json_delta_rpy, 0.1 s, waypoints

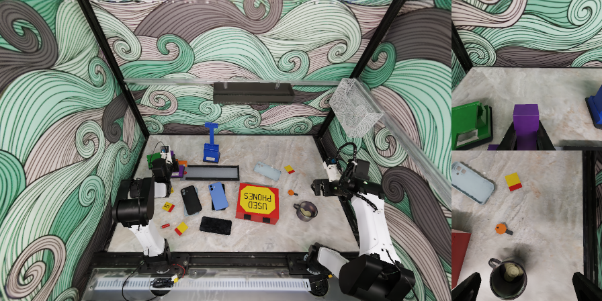R 266 -367 189, 52 2 -85, 6 -100 1, 93. L 472 339 124, 97 2 -26, 2 -100 1, 20. Camera -120 60 894, 64 0 -77, 0 -100 1

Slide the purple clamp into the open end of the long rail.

{"right": {"position": {"x": -0.3, "y": 0.3, "z": -0.2}, "rotation": {"roll": 0.4, "pitch": 0.1, "yaw": -0.1}}, "left": {"position": {"x": -4.0, "y": -6.0, "z": 32.0}, "rotation": {"roll": 1.1, "pitch": -6.2, "yaw": -0.9}, "grip": 0.00}}
